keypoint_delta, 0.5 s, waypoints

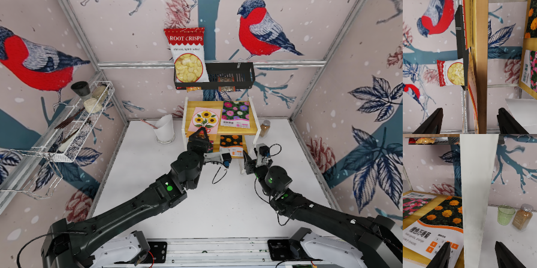R 214 590 397, -23 7 97, 97 0 23, 50. L 3 452 372, 24 2 97, -3 100 -2, 61. Camera 796, 0 76 65, 100 0 0

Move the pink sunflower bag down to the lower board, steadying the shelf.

R500500500496500499504500501 L499505498500495500499504499
